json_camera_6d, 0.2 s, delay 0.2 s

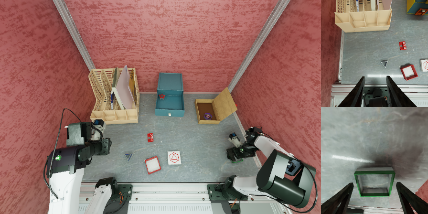R 471 307 752, 0 63 78, 98 -14 12, 91. L -268 177 579, -1 14 99, 100 0 1, 48. Camera 799, 1 -63 -78
{"right": {"position": [0.471, 0.307, 0.752], "rotation": [-0.186, -0.767, 0.614, 0.983, -0.143, 0.119], "gripper": 0.091}, "left": {"position": [-0.268, 0.177, 0.579], "rotation": [-0.002, -0.990, 0.144, 1.000, -0.001, 0.010], "gripper": 0.048}}

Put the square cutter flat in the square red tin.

{"right": {"position": [0.471, 0.306, 0.752], "rotation": [-0.183, -0.769, 0.613, 0.983, -0.141, 0.116], "gripper": 0.088}, "left": {"position": [-0.267, 0.177, 0.579], "rotation": [-0.002, -0.990, 0.143, 1.000, -0.001, 0.009], "gripper": 0.048}}
